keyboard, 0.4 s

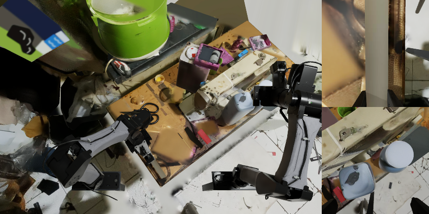R 385 741 352, 0 86 51, 100 0 -1, 92. L -69 1019 212, 26 94 -21, -81 10 -57, 27. Camera 1054, 0 93 38, 100 -1 0

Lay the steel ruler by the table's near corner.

L> a2 f11 s5 k2 e1 j2 x27
